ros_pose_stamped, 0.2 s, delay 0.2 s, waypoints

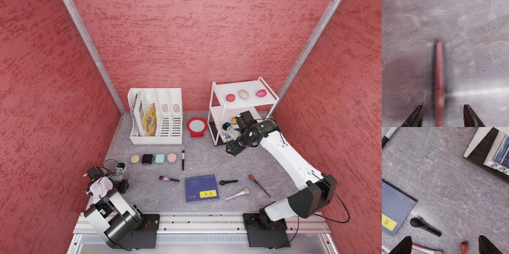R 299 -159 217, 27 22 -94, 64 -77 0, 68. L 170 422 28, 33 -4 -94, -9 -100 1, 42. Camera -110 58 884, 63 -1 -78, -1 -100 0
right_pose: {position: {x: 0.2987, y: -0.1591, z: 0.2175}, orientation: {x: -0.925, y: -0.336, z: -0.166, w: 0.059}}
right_gripper: {position: 0.0677}
left_pose: {position: {x: 0.1703, y: 0.4219, z: 0.0283}, orientation: {x: 0.984, y: -0.044, z: 0.170, w: 0.015}}
left_gripper: {position: 0.0420}

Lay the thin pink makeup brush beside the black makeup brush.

right_pose: {position: {x: 0.2983, y: -0.1593, z: 0.2182}, orientation: {x: -0.926, y: -0.335, z: -0.165, w: 0.059}}
left_pose: {position: {x: 0.1776, y: 0.4248, z: 0.0127}, orientation: {x: 0.983, y: -0.050, z: 0.175, w: 0.009}}
left_gripper: {position: 0.0416}
